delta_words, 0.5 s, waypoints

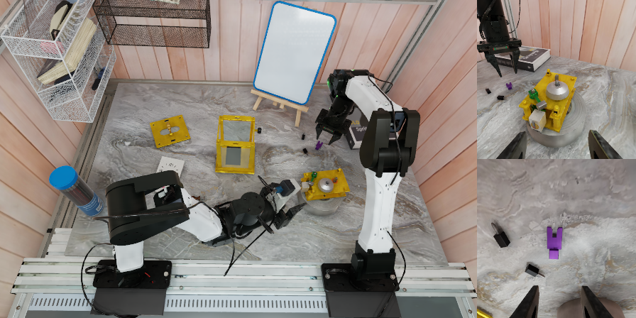R 311 773 581, -9 99 -8, 87 4 -49, 36. L 174 705 332, 86 16 48, 49 0 -87, 56. Camera 839, 2 84 54, 100 -2 0

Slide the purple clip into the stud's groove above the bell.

R left 6 down 6 away 6 tipaway 1 cw 3 tipleft 1 close 1 L open 1
